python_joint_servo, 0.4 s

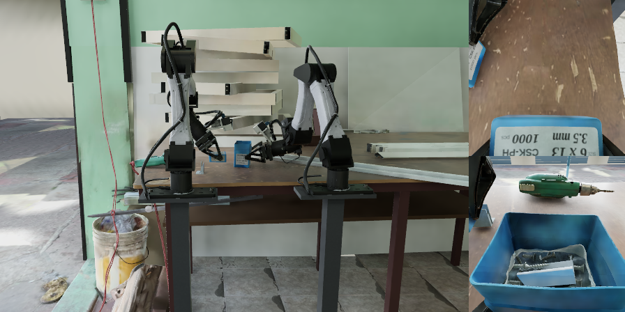R joints 12 119 43 41 -65 -33, 348 -1 44, 15 96 -23, 99 -16 1, 75. L joints -1 90 50 -55 41 89, 231 116 67, -7 -65 -76, -100 1 8, 75. Camera -1070 144 347, 98 -6 -21, -6 -100 0
right.servo_j([0.201, 2.081, 0.758, 0.716, -1.132, -0.570])
right.gripper.move(0.075)
left.servo_j([-0.021, 1.573, 0.879, -0.956, 0.715, 1.555])
left.gripper.move(0.075)

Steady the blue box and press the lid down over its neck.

right.servo_j([0.200, 2.092, 0.763, 0.708, -1.121, -0.563])
right.gripper.move(0.043)
left.servo_j([-0.055, 1.590, 1.198, -1.200, 0.757, 1.641])
left.gripper.move(0.045)
